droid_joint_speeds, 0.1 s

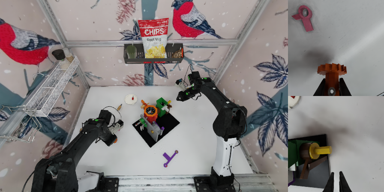R joints 7 124 116 -62 -22 -19, 486 -185 132, 25 42 -87, 52 -82 -25, 10. L joints -8 76 47 -54 4 34, 224 263 63, 9 -9 -99, -67 -74 1, 20. Camera -51 62 798, 65 0 -76, -1 -100 -1

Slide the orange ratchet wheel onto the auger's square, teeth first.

[0.04, 0.54, 0.49, -0.08, -0.12, -0.24, 0.92, 0.02, -0.26, -0.26, 0.36, 0.31, -0.08, 1.00]
